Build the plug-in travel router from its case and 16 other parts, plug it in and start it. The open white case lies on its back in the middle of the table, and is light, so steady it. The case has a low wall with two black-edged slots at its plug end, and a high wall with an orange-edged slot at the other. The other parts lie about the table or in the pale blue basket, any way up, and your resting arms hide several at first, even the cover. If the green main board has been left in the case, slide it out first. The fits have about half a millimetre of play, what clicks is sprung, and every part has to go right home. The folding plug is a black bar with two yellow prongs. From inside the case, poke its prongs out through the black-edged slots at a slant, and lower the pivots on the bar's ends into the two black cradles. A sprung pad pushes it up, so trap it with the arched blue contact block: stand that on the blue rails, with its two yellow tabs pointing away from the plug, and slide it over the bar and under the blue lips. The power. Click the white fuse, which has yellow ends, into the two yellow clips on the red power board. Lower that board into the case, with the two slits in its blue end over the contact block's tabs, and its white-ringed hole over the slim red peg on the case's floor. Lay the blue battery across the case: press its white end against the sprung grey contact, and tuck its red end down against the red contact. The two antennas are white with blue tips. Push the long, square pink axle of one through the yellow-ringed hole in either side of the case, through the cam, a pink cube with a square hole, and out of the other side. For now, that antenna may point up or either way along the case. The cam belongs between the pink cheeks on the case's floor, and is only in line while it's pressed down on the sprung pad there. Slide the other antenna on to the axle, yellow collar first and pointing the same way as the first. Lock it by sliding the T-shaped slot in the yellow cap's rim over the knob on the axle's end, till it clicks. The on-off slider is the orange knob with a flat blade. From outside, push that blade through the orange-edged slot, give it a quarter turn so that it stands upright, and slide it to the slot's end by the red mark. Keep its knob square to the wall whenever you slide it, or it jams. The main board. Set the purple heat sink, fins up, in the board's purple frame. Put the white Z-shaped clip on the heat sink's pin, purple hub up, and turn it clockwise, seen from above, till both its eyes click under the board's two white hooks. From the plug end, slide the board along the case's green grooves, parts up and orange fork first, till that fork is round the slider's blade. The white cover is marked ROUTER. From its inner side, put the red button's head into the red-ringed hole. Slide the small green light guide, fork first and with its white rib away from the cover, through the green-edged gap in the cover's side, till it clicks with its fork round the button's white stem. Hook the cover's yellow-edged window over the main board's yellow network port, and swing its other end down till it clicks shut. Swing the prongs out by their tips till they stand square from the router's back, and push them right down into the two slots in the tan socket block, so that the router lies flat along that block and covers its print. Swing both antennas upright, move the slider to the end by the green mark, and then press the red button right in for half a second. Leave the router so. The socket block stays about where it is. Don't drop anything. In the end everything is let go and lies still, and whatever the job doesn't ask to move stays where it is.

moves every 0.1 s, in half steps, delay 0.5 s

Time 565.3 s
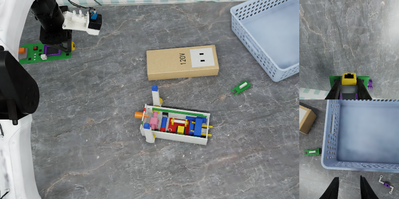C561 R585648354474584548589501545034 L429648371500600505509505401026

R570520502508526496500 L563462477506496498490
R580536494506530498500 L573458476508496496490
R568528496506524498500 L555462481508494498490
R562532503506522498500 L561464479508494496490
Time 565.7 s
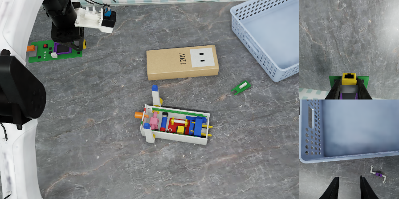C561 R595652352480583552595502532034 L440643367500600505507505400026

R554542505506520498500 L563466477508494496490
R556558501504522498500 L573464474508494496490
R548554499500518498500 L555468479508494496490
R536546508500514498500 L559470475506496496490
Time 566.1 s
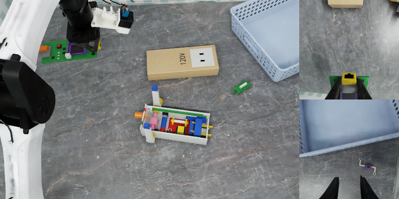C561 R605655350487582555598502520034 L451640363501600506505506400026

R527538519502510498500 L561470471506494496490
R523540519502508498500 L568468468506494494490
R519538513500508498500 L553468475508494494490
R515532509498506498500 L558468467508496494490
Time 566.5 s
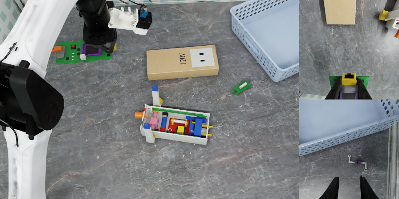C561 R613660349492581558599501512034 L462637359502600508504508400026

R513524509500506498500 L560470463506494494490
R509524512 L568472458504494494490
R509522510 L552480469504494494490
R506524506 L554480465504496494490
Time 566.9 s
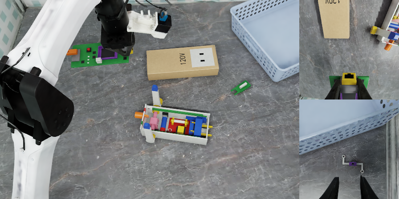C561 R615665350494580559600501509034 L472636355503600509503509400026

R508522504 L554484459502494496490
R506522504 L561482451502494494490
R506522502 L548482461502494496490
R506522502 L548480455502496494490
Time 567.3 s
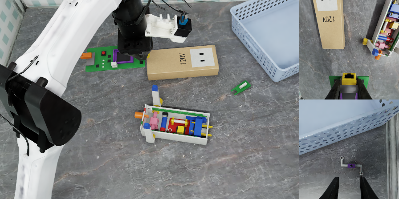C561 R616666351495580560600500508034 L483633349506599511501511401026

R506518502 L547480451502494494490
R504510502 L551480443502494494490
L540482456502494496490
L533488446498496498490
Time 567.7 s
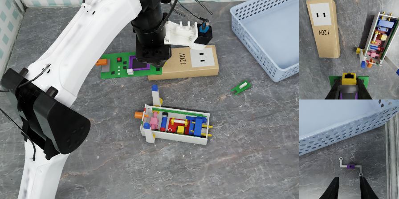C561 R616666351496580560600500507034 L492632343507599510500510401026

L525496439496494502490
L520500425492494504490
L514504417492494506490
L511508413492496506490
